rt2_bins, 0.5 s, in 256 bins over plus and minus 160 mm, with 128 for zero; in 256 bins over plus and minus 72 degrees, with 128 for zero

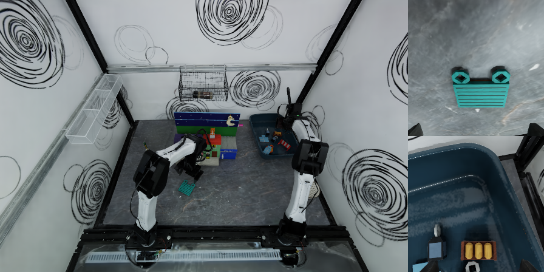R 600 -451 119, 62 -16 -77, -24 -97 1, 68. L 267 138 75, -22 16 -96, -50 -87 -3, 88. Camera -128 55 890, 64 0 -77, -1 -100 0

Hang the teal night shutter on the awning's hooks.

0 128 129 128 128 128 128 60 127 128 128 128 128 128 0
